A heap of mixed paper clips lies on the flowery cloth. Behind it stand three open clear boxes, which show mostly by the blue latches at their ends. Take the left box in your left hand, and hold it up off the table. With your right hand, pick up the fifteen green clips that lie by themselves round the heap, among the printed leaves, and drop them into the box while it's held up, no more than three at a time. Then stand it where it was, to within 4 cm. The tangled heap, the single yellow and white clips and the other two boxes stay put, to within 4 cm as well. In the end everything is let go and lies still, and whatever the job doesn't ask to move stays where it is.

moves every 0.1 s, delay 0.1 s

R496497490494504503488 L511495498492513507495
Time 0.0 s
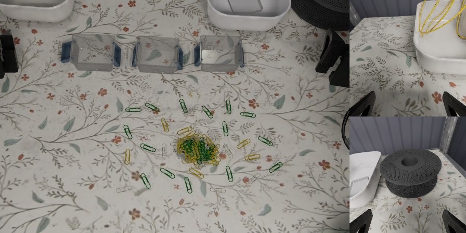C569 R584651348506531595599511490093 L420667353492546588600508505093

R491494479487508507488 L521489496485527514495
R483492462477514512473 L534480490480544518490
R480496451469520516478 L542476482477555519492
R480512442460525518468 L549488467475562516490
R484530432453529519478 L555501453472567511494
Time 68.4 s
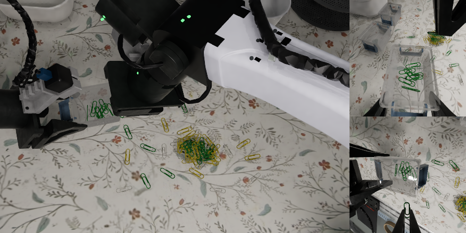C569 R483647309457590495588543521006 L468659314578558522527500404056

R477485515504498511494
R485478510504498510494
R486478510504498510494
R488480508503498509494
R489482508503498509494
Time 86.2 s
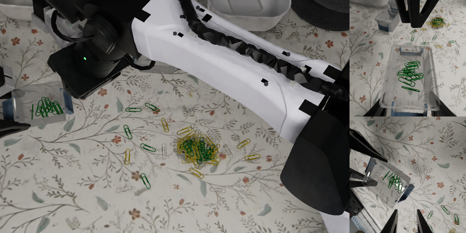C569 R469648319460592499567530568025 L446659314579558521526500403056

R573531508511477470500
R567539507510477471500
R551537505508483480500
R535532505507488488500
R520525504504493493500
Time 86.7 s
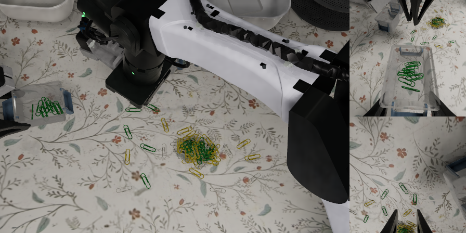C569 R492665321491600499554505584025 L446659314579558521526500403056

R512519505502496495500
R508514503501497496500
R510517500499498494500
R512521497498498493500
R514522496497499492500
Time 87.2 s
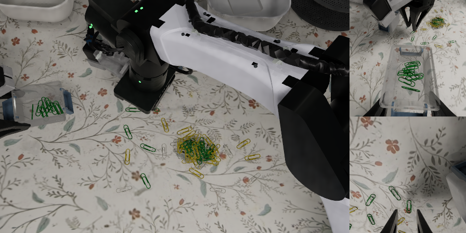C569 R494672322494600500551503586025 L446659314579558521526500403056

R513517496498499493500
R513513496498499494500
R512509496499499495500
R512508496499499495500
R512508496499499495500
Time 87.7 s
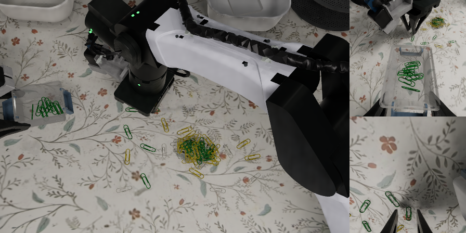C569 R494674322495600499551503586025 L446659314579558521526500403056

R513508496499499494500
R511506496499499495500
R508504498499499497500
R506502498
R504501498
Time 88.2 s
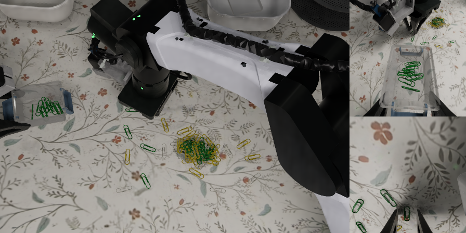C569 R496676322498600499550501586025 L446659314579558522526500403056

R503501498
R503501498
R503501498
R503501498
R503501498
R503500498
R503500498
R503501498
R503501498
R503501498
R503501498499500498475
R503502498499500498475
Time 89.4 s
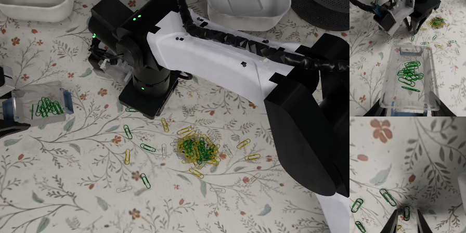C569 R497676322499600499550501587017 L446659314579558522526500403056

R500502498499500499491
R497502498499500500494
R495478498499503505494
R493454498498506510494
R484428498498512520494
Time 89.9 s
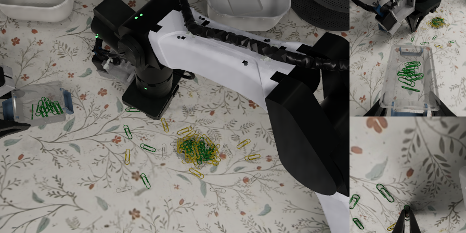C569 R499676321501600496551503586006 L446659314579558522526500403056

R472403502500518531494
R453391502502522539494
R441392498501523542494
R425414492498522542494
R413433488497522541494
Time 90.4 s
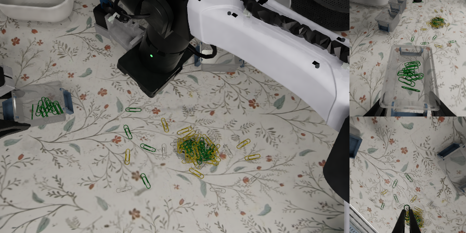C569 R492650320473596496566521572006 L446659314579558522526500403056

R404459486498516533494
R401474489501510526494
R413489496503506520494
R427502502503505516494
R452496507504504513494
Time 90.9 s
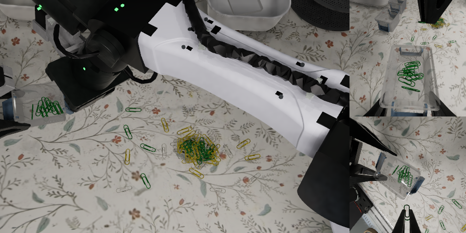C569 R464647312454589496569538561006 L446659314579558522526500403056

R465481512506504514494
R471469514507503515494 L501498500
R473469513507502514494 L502498500
R475470512507501513494 L502498500
R476470512507500513494 L502498500
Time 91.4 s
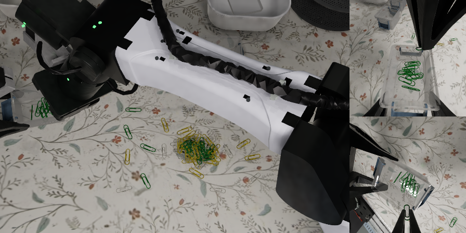C569 R460651311453588497571540558006 L445659314578559522526501404056

R479475510506500511494 L502498500
R485484506505500508494 L502499500
R490489503503500506494
R494494501502500504494
R498496500
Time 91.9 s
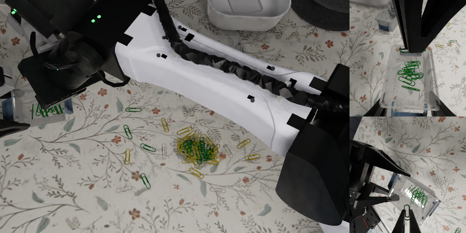C569 R454646314445584502568543560006 L446659314579558522526501404056

R501497499
R502499498
R503499497
R503499498
R502497498
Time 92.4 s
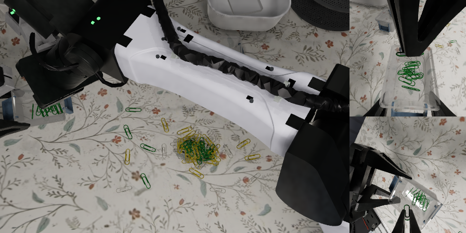C569 R454646315444583502567544560006 L446659314579558522526501404056

R501495499
R501494499
R501495499
R500498500
hold
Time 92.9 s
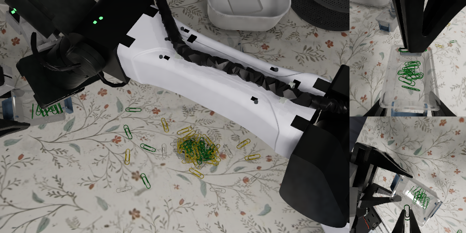C569 R454644314444583503567544560006 L446659314579558522526501404056

R500503500
R500502500
R500502500
R500502500
R500502500
R500502500
hold
R500502500
R500501500499499499520
R500500500499499499520
R518499489499502494515
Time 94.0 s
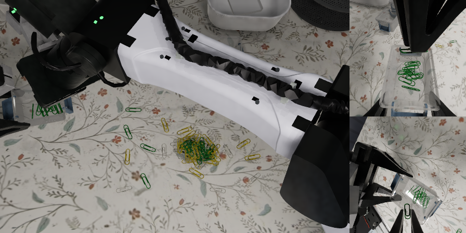C569 R454644314444583502567544560024 L446659314579558522526501404056

R536500478499504488500
R557507465498507481500
R568505460499509477500
R570514462500510475500
R570527465500511473500
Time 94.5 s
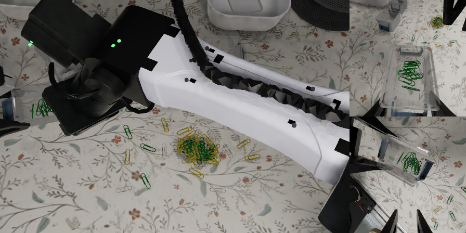C569 R469646302459591501576533556025 L446659314579558522526501404056

R565544470499512473500
R561553474500512473500
R545550484501509481500
R530543493503506490500
R516533501502504494500
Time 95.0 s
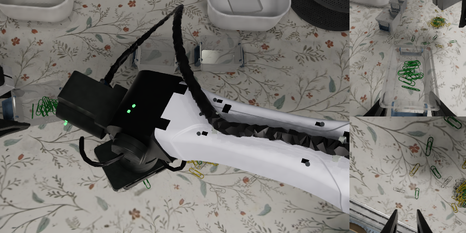C569 R490663289489599499588510547025 L446659314579558522526501404056

R508528503502503495500
R505522504501502495500
R509525502500501492500
R512528500499501490500
R514528499498501490500
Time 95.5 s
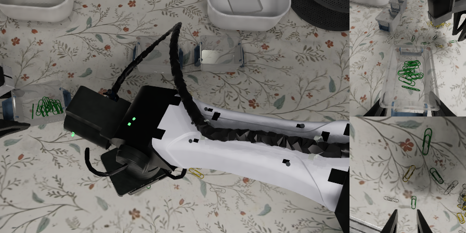C569 R491670289491600500589508545025 L446659314579558522526500404056

R513522499499501491500
R512517500499500493500
R511513500500500494500
R511512500500500494500
R511512500500500494500
R512512500500500494500
R511511499500500494500
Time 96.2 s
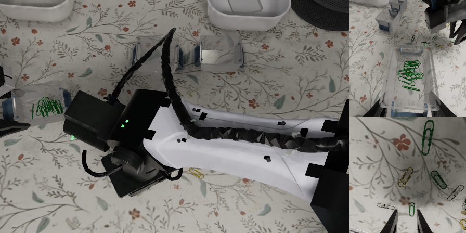C569 R493675289495600499589505545025 L446659314579558522526500404056

R509508500500500496500
R505503500
R504501500
R504501500
R503501500
R503501500
R503501500
R503501500
R503501500
R503501500
R503501499
R503501499
R503502499500500498474
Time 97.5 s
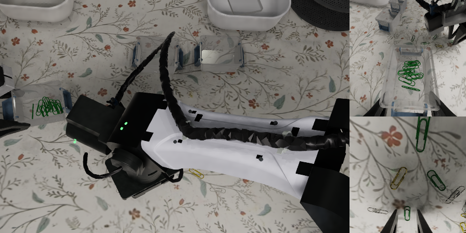C569 R494676288498600499589503545025 L446659314579558522526500404056

R504503499499500498474
R501503498499501499491
R501502499499500499494
R498478499499500504494
R496455501499500509494
R487430505500500517494
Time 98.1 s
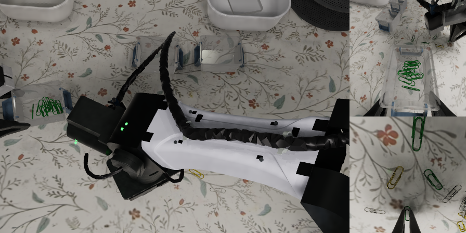C569 R495676288500600499589501545006 L446659314579558522526500404056

R473408511501500527494
R454403521501499534494
R444409524501498536494
R434430529500497535494
R426445532499496534494
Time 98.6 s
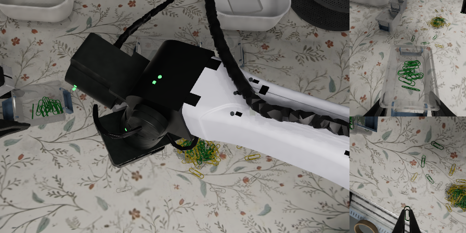C569 R486649297474596504588522543006 L446659314579558522526500404056

R420468535499495530494
R416485538500495527494
R425496532501495521494
R434497528502496517494
R452486518502496515494
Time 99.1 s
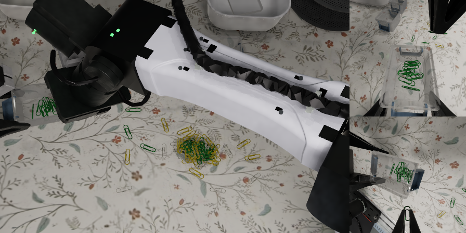C569 R464649310455589501581540542006 L446659314579558522526500404056

R467476510503496514494
R477472505503497513494
R480473504503497513494 L501498500
R480473504503497512494 L501498500
R480473504502497512494 L501498500
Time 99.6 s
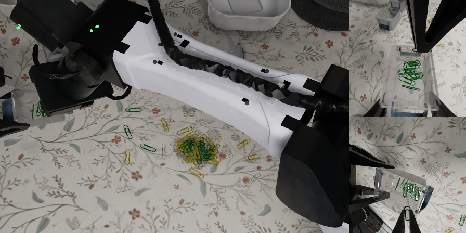C569 R458651313453588501580542542006 L446659314578558522527501404056

R483475503502497511494 L500498500
R487480502502498508494
R494490501501499504494
R498493501
R500495501
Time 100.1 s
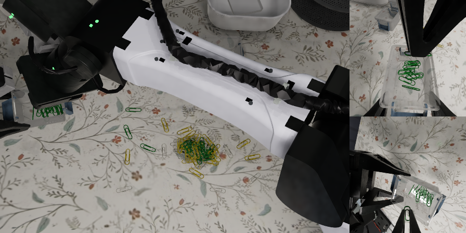C569 R454646313445583501575549545006 L446659313579558521526500404056

R501497501
R501498500
R501498500
hold
R501498500
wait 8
R501498500500500500520
R501497500500500500520
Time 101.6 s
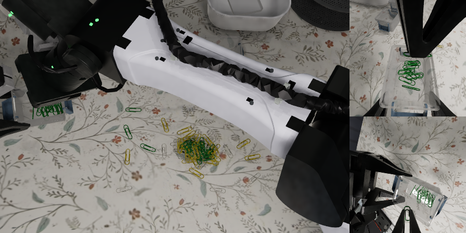C569 R453645314444583501574549545010 L446659314579558522526500404056

R523498498500501492515
R544498497500502484500
R564512496500504474500 L497500499500498500490
R576529495500505467500 L495500499500496500490
R574555493499505461500 L489500497500491500490
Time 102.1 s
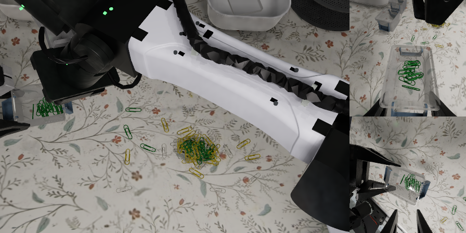C569 R463642313454589504581540543025 L445659314579558522527500404056

R569573492497504458500 L484500496500488500490
R551574494497503467500 L485500495500487500490
R537574496497502477500 L487501496500489500490
R527569495495501482500 L492502496500492500490
R518561496495500485500 L493503497500493500490
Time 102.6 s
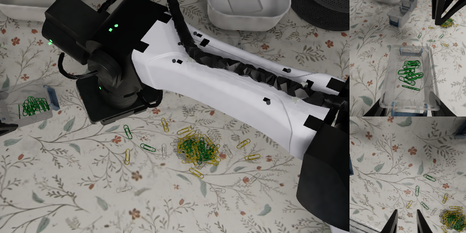C569 R482659311485599505591512539025 L440658313575557532539500408056

R510549497496500488500 L497502498499495500490
R511544496495499489500 L498502498499497500490
R513541494495500489500 L499502498
R515541493494500489500 L499502498
R514537493495499489500 L499502498
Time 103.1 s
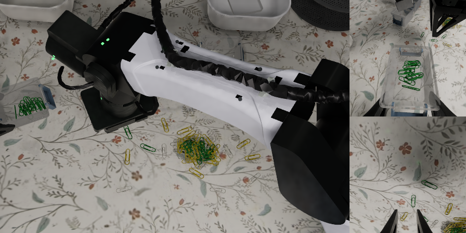C569 R482668312490599503592508539025 L439658312574557534542500409056

R514534493495500490500 L499502498
R514530492495500491500 L500502498
R514528493496500491500 L500502499
R514528493496500491500
R514528492495500491500
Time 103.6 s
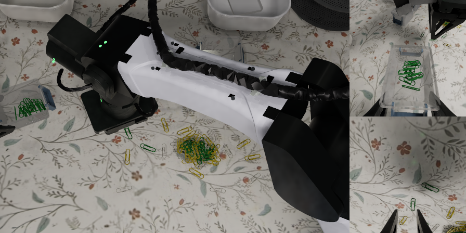C569 R483670312492600502592507539025 L439659312574557535543499410056

R512524493496500492500
R509515495497500495500
R505505498
R503501499
R503501498
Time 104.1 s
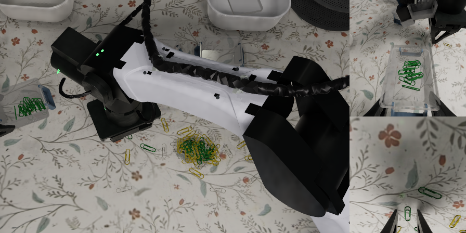C569 R485676310498600499592503539025 L439659312574557535543499410056

R503501498
R503501498
R503501498
R503501498
R503501498
R503501498
R503501498
R503501498
R503502498499500498475
R503503498499499498475
R500501498499500499491
R501499499499500500494
R499476500498500506494
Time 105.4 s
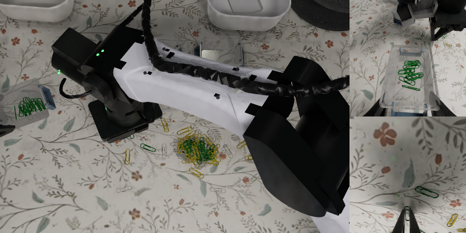C569 R486676311499600500592501539006 L439659312574557535543499410056

R496453499498500511494
R489428499498500522494
R478405502500500533494
R462397504501500541494
R451401503500499543494
R431419504500498544494
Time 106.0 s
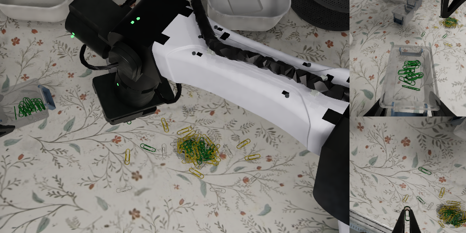C569 R485654311477597498590522537006 L439659312574558535543500410056

R416430507500498545494
R408452509501499537494
R404471510501499527494
R414494507501498519494
R432507504500499513494
